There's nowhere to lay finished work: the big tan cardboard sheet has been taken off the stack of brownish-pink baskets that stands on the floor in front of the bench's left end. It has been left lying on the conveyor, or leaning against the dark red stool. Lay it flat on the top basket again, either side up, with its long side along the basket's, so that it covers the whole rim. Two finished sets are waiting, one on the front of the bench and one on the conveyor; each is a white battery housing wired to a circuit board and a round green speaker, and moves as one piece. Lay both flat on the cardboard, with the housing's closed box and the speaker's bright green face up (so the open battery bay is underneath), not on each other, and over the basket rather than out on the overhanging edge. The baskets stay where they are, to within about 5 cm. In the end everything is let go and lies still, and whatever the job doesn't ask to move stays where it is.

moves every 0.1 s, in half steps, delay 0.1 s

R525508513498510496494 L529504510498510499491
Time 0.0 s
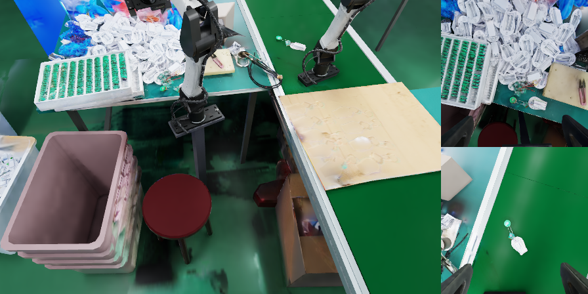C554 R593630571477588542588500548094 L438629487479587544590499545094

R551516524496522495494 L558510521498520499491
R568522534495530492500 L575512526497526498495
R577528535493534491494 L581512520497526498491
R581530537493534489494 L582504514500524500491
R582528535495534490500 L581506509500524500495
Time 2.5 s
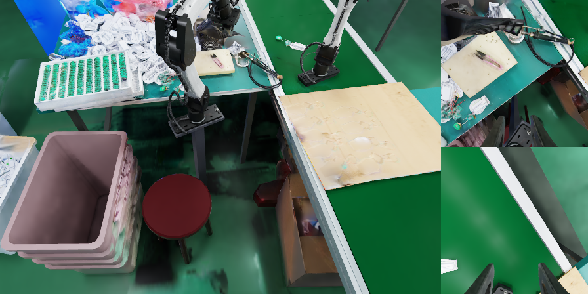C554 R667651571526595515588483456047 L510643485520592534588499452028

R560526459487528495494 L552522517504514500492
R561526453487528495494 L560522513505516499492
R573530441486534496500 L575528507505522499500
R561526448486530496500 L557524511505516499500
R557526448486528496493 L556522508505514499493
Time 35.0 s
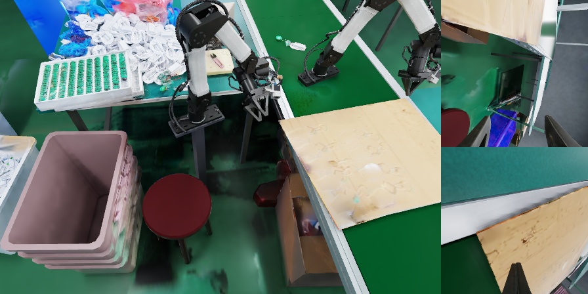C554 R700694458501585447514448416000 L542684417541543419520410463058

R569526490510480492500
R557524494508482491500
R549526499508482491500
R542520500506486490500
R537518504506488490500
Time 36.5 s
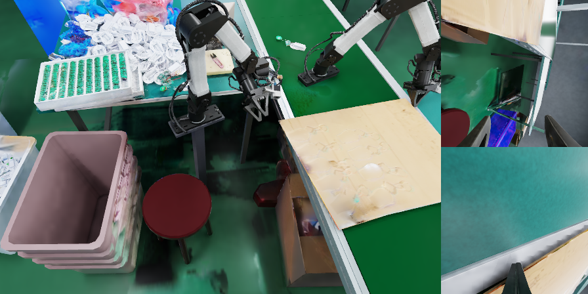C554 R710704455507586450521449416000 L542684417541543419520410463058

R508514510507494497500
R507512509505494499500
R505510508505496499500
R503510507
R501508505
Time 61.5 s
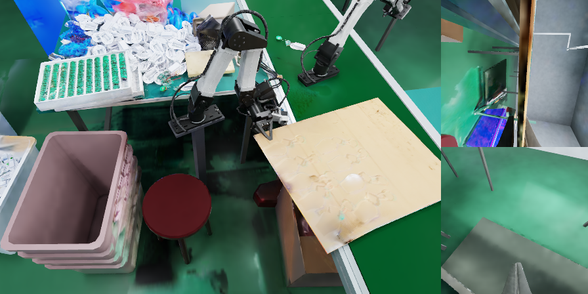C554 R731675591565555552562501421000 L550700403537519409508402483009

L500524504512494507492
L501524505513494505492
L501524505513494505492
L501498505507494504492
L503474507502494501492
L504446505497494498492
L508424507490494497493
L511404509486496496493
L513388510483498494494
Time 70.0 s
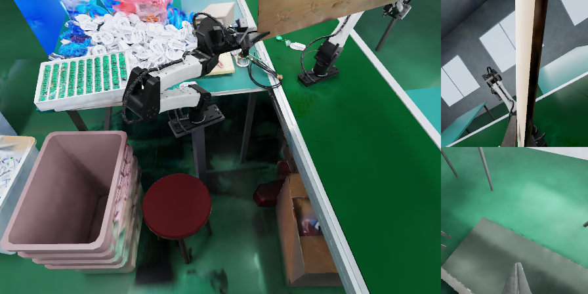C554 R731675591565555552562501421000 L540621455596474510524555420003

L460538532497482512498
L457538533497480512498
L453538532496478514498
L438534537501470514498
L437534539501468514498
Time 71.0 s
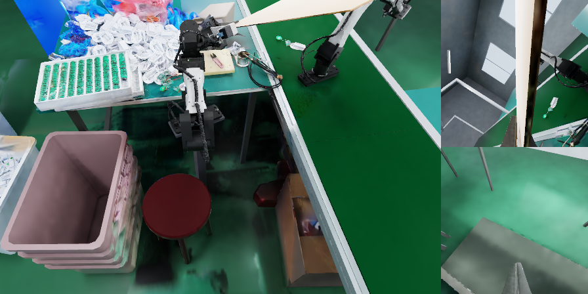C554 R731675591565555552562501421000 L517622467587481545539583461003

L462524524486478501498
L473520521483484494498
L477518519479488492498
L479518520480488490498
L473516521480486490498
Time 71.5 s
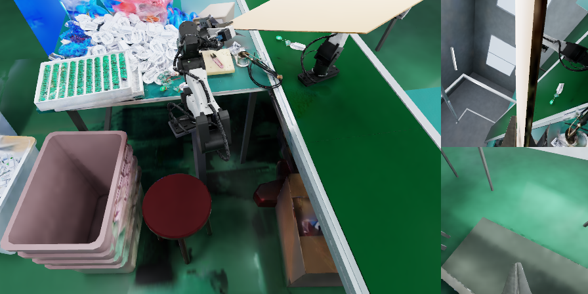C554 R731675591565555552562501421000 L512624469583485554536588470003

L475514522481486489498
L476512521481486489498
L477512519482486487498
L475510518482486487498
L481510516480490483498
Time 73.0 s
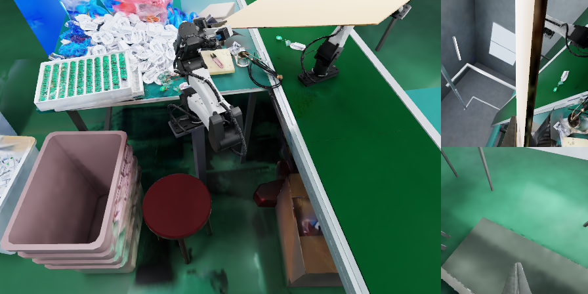C554 R731675591565555552562501421000 L507625472576487563538588472003

L497504505496498495498
hold
L503504499
L503504499
L501504498
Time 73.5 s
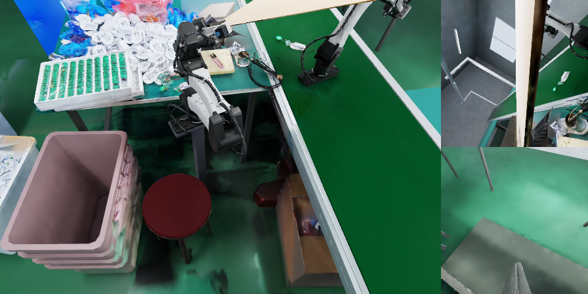C554 R731675591565555552562501422000 L506625473574486566543585469003

hold
L501504498
L502500497
L502498497
L502498497
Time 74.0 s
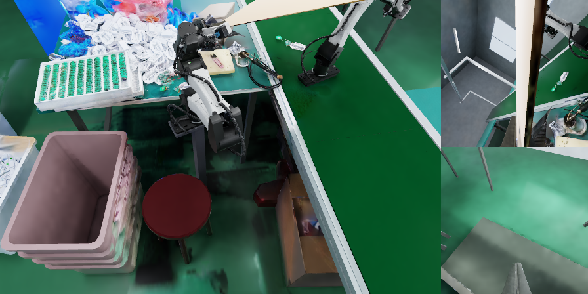C554 R731675591565555552562501422000 L506626474574486566543585469003

L504500498
L504500498
hold
hold
hold
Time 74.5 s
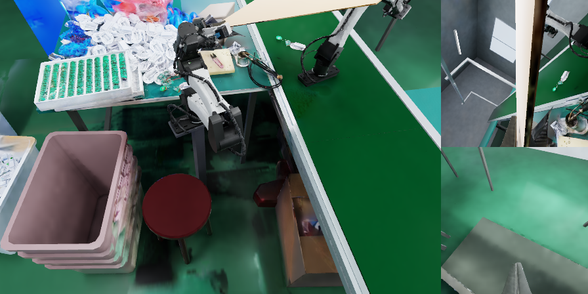C554 R731675591565555552562501422000 L506625473574486565542586470003

hold
hold
hold
hold
hold
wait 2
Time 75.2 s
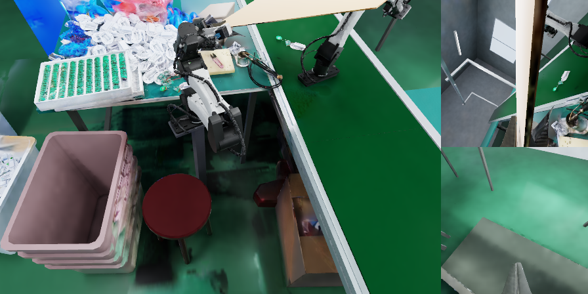C554 R731675591565555552562501422000 L506626473575486565541586471003

hold
hold
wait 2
L476498509503486507498
L452498518509472512498
L431496526512458519498
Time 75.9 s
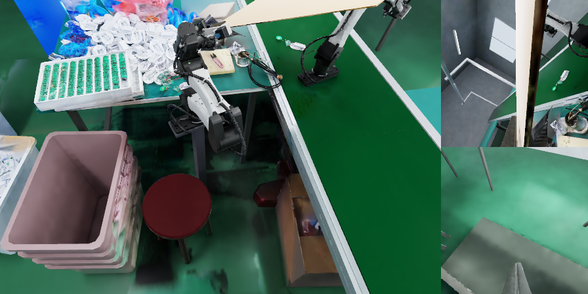C554 R731675591565555552562501422000 L505626474573487567542586471003

L424496526514456520498
L423496524512458523498
L417496522512456523498
L411498521508456521498
L405496518508456519498
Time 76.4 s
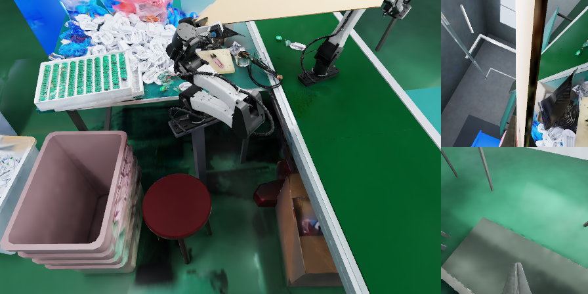C554 R731675591565555552562501422000 L489626479548489587538592490003

L432496513505470515498
L430496507503470514498
L424494503505466515498
L427492501503468514498
L418494497503466511498
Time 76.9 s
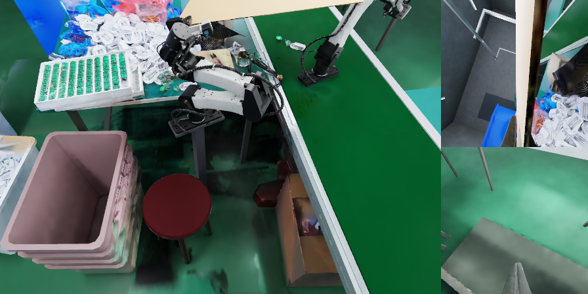C554 R731675591565555552562501422000 L474626481527490596531595501003

L416494492503464511498
L417492490503466511498
L416494485501466510498
L415494479499464509498
L414494476499464509498
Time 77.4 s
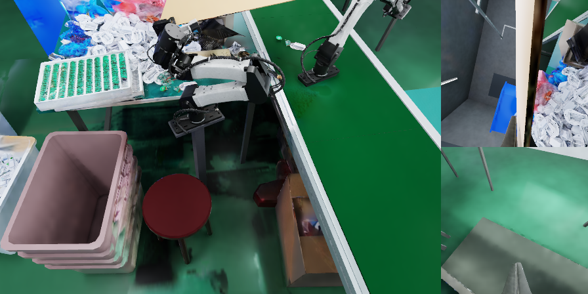C554 R731675591565555552562501422000 L458627479505491599528596507003

L415494470500464507498
L412498464500464504498
L408500459499464502498
R473500514493492500514 L411500454499464502498
R444502527488484500507 L418498451498466503498
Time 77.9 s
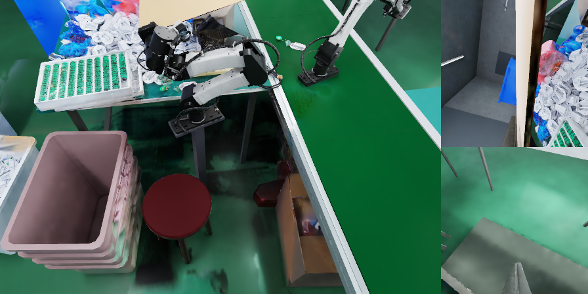C554 R731675591565555552562501422001 L442628473482492598525596512003

R420502536483476501500 L421496446497466505498
R428498531483478501500 L440494457498474508498
R429494525483478501505 L442498453497474505498
R427496517481478500505 L440500445497472505498
R414500519478474501500 L431502433498468503498
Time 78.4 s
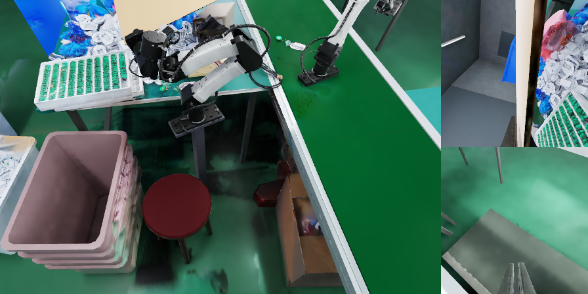C554 R719676598558560556571496430007 L429630465463494593524596516003

R425502516481478500500 L442502444499474502498
R426504514481476500500 L446502442498476503498
R423508508478476501500 L450498435495474504498
R414508507477474503500 L444498422494470506498
R426504507480478502500 L455500438495476504498
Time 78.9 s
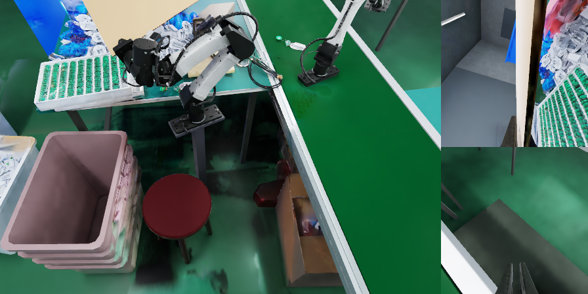C554 R705676603549565558581490442008 L418632453447495584522595520003

R425504501481476500508 L458508438497478501498
R422506498478476501508 L460512430498476499498
R412508496477472500505 L454514414497472498498
R427506498481476500500 L462510431497478501498
R426508491481476500505 L468508432496480500498
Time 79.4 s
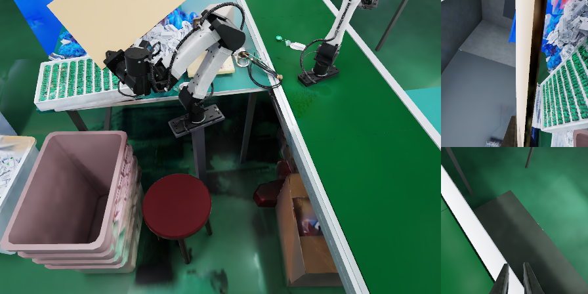C554 R690675606540571558589485457016 L410635439433497574521595523003

R427510486479476499505 L471514424496478500498
R416510485477472500500 L469512412495474501498
R427506489481476500500 L475514429498480499498
R429506483481476500505 L479516429498482499498
R427510477479476499505 L482512421496482500498
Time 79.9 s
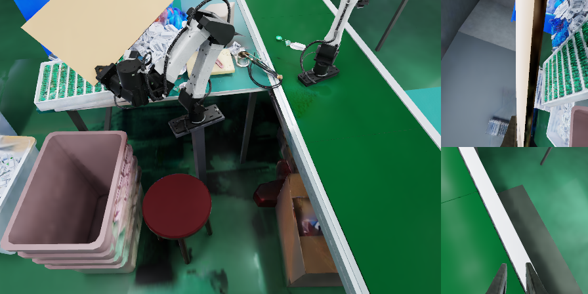C554 R677675606532575558594481472021 L404639426423499564520594526003

R418512474477472500500 L480514409493478500498
R429510478479476499500 L485510428495484501498
R432510473479476499505 L488516430496486500498
R431512468479474499505 L492520423496484500498
R422512463478472498500 L492520409496482500498
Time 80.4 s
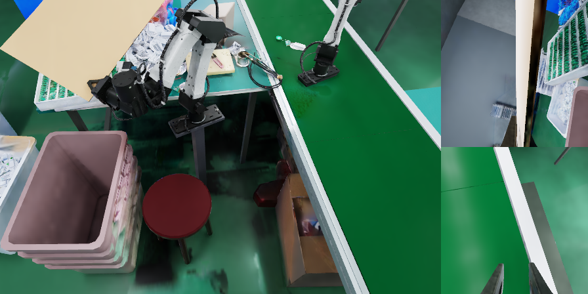C554 R664675605524580555597478488028 L401642411415501552517595526003

R435510468479476499500 L495516427497486498498
R436510466480476498505 L496516428496488500498
R437512462478474498505 L497518424496488500498
R428514457476470497500 L500524411497486498498
R440510460480476498500 L501520428498490499498
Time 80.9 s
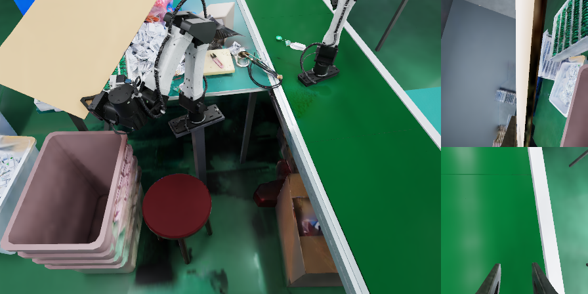C554 R652675602517584552597476506033 L399645395409503540515595526003

R442512456479476497505 L503518429496490500498
R441512451478474498505 L505518426496490500498
R433514448476470497500 L506522413496488500498
R445514451478476498500 L505520429498492499498
R447514448479476497505 L507522430498492499498
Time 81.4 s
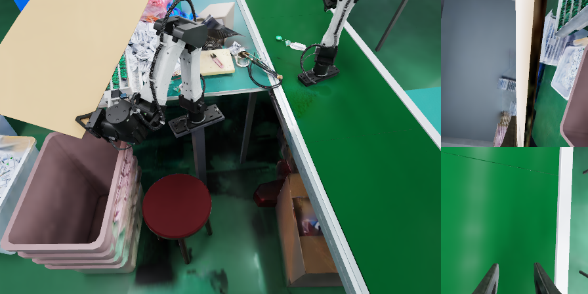C554 R640675597511587548594476524038 L399648380405505530513596525003

R448514443479474497505 L506520427497494501498
R441514439477470496500 L507522414497492501498
R453512446479474497500 L509520431
R456512446477474496505 L509520431497496501498
R455514438477474496505 L510520429497496501498
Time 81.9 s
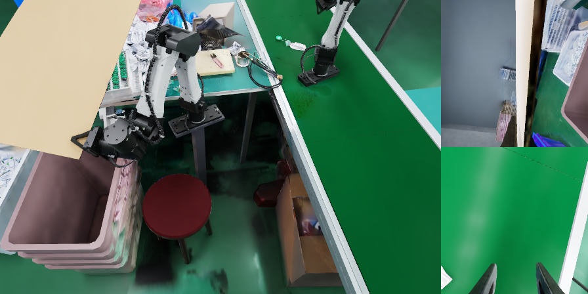C554 R631675592506590543588476540043 L399652365403506522511596524003

R448514431474470496500 L509524415497496501498
R458514438477476496500 L511524432
R461512437477474496505 L512526433500498500498
R462516431477474496505 L512526430499498502498
R457514423475470495500 L513528417497498501498
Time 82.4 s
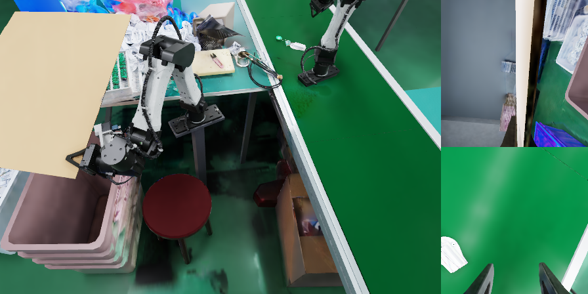C554 R622675585501593537580477555049 L400654350401507515510597521003

R466512433477476496500 L512526433
R468512432477474496505 L514526434499500502498
R470514429475472495505 L512528433499500502498
R467516419474468494500 L512534418498500503498
R472512430476474493500 L514532434
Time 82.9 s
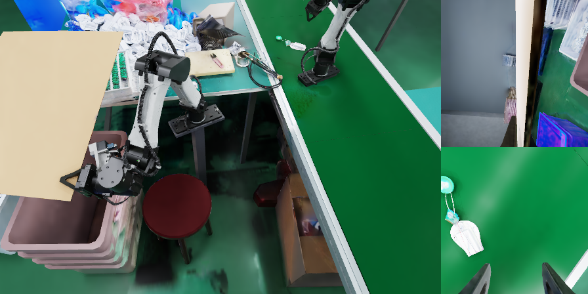C554 R615676577498595531569479569055 L400657334401507510509598517003

R476514427475474495505 L516532435499502502498
R479516427475474495505 L515528432496502502498
R477518418474472494500 L515530420493500503498
R482516429476476493500 L516536438
R487526436476480493500 L519542437501502503498
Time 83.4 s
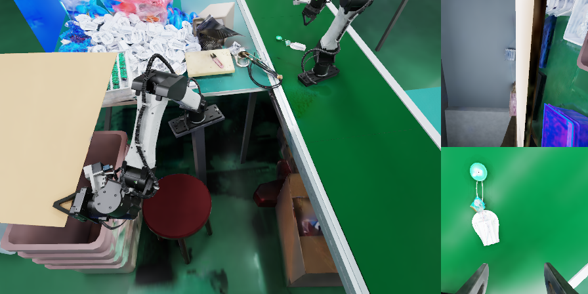C554 R609676569496597525557482580059 L400659319400506505507599511003

R492536444474482494500 L519542432499502502498
R492544444474482494500 L518540422496500502498
R495538450476486493500 L521540438
R498546461476490493500 L522542448499502502498
R501548471478494494500 L521540457499502502498
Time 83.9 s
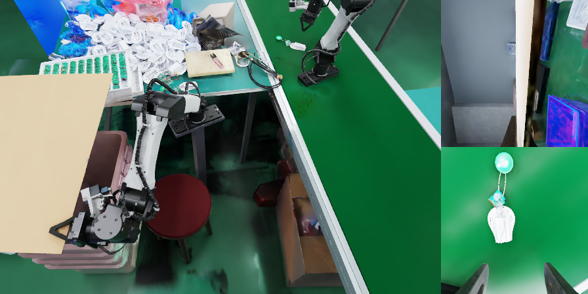C554 R606680563496598518548486587059 L402663305400506501506600506003

R503550476478494494500 L520538458
R502546480480496495500 L521538466502502501498
R502538485484496495500 L520536470502502501498
R502534485486496496500 L521536477
R501532482486496496500 L518536478
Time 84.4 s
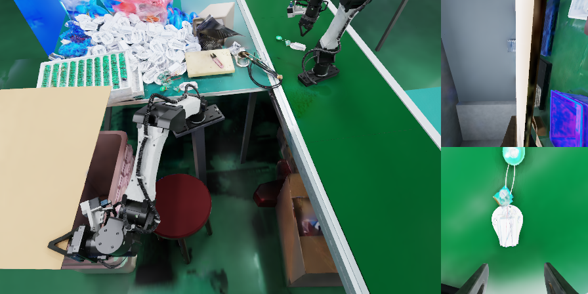C554 R606686562497599511547492588059 L403664297400505499505600502003

R501530482486496496500 L519536481502504501498
R501530482486496496500 L519538481
R501530482486496496500 L519538484
R502526480486496496500 L518536485
R502522480486496496500 L519534492504504500498
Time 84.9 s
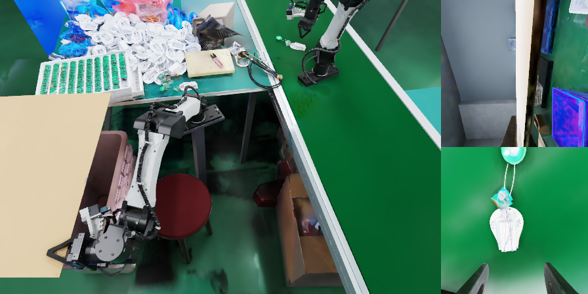C554 R606689563497599510547492588059 L403665293400504498504600500003

R502518478486496496500 L517532499504504500498
R502518478486496496500 L516532500506504501498
R502518478486496496500 L516532500504504500498
R503518476486496496500 L516532500504504500498
R503514479489496496500 L513530501504506500498
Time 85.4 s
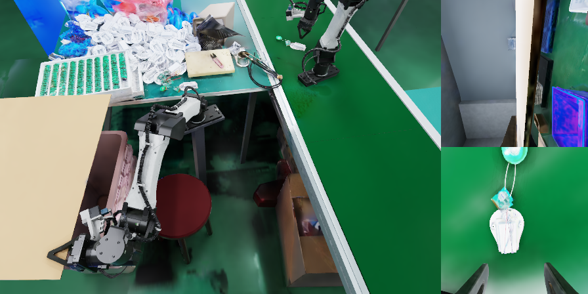C554 R605690563497600509546493588059 L404666292400504498504600500003

R504508486492498498500 L510522503504506500498
R503502488 L502508508502506501498
R503502490 L498492508499506502498
R503500490 L496486507
R502500492 L497488505
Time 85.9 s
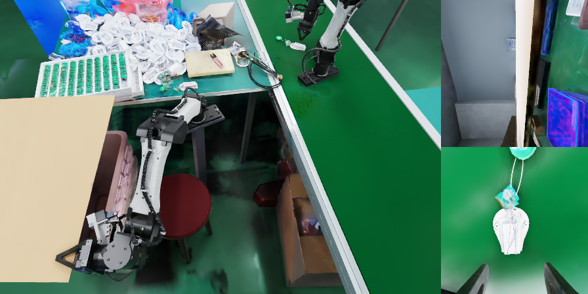C554 R605692561497600506545496589059 L406671292400505499505600503003

R501500494 L496488502
L497490501
L497490498
L498492499
L498494499
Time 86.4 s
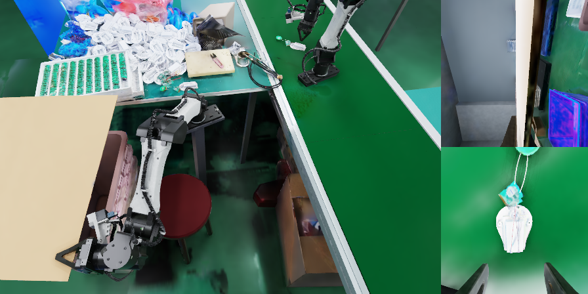C554 R606692560498600505545497589059 L406670292400504500504600502003

hold
hold
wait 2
R502512501498500499500 L500528500
R503524499497502498500 L499558502
R505536499494502499500 L499588502
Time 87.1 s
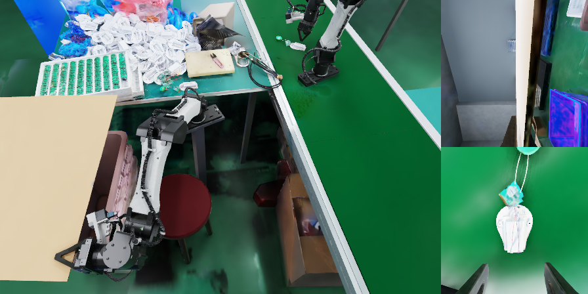C554 R606692560498600503545498589059 L406670292400504500504600501003

R503530502 L499598502
R502526513 L501620503508498495498
R500526516504500500500 L501622505508498495498
R500532516 L500624507
R501526514 L500608507
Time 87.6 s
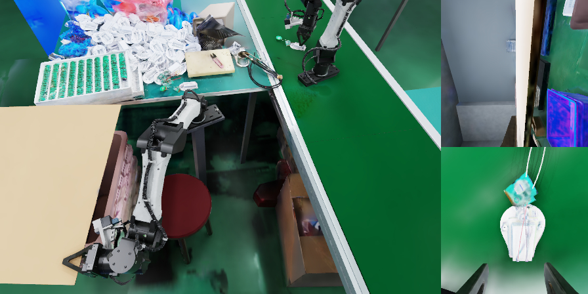C554 R606698558499600497545503589059 L406682292400504500504600502003

R500524516506500501500 L499612506
R500524519509500501500 L500612504
R500530516507500500500 L498616503
R501526514507500500500 L499596502
R500514516509500501500 L497592505495498497498
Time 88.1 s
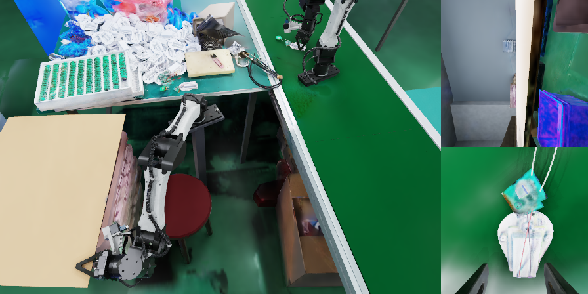C554 R606704557499600496545504589059 L406700293400505500505600505003

R500506519509500501500 L497588505492498498498
R499502518509500501500 L495596504490498497498
R500502516506500501500 L496588507493498496498
R501502514506500501500 L495586532
R501502510 L494580552
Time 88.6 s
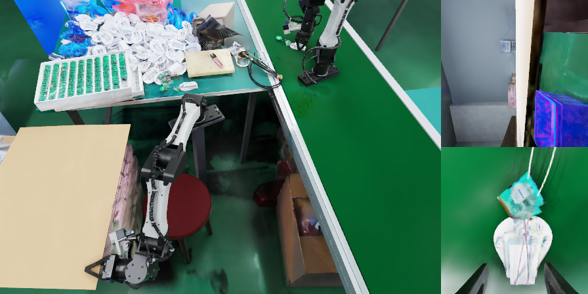C554 R606705559499600498545502589059 L406714294400506501506600503003

R500500507 L493572559
R501500503502500501492 L491552574
R502500501500500500492 L490526578490498501498
R501500498500500500495 L492506576488498500498
R501500498500500500460 L489476568485498502498
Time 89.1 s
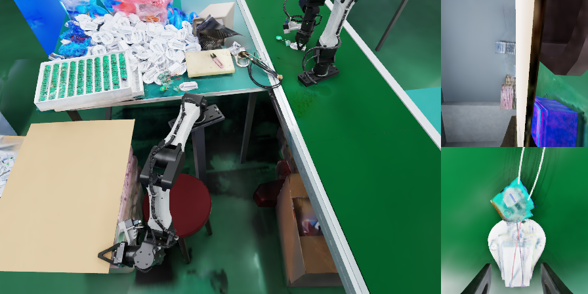C554 R606705560498600500545501589052 L407730310400508501508599510003

R501500498500500500460 L486454562479498504498
R500500500500500500467 L489450542479498504498
R500500500500500500475 L490476529482498503498
R500500500500500500475 L492502521486496503498
R500500500500500500475 L495530513490496501498
